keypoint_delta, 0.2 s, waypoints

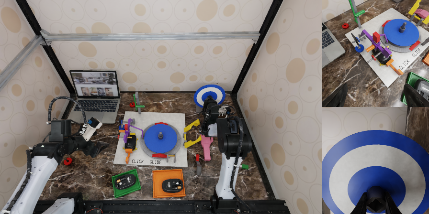R 288 740 686, 20 10 97, -1 99 -10, 27. L -277 689 390, 51 67 54, 73 0 -68, 90. Camera 879, 0 76 65, 100 0 0

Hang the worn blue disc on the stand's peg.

R500502506500530496500476501 L500500500497500503503500497
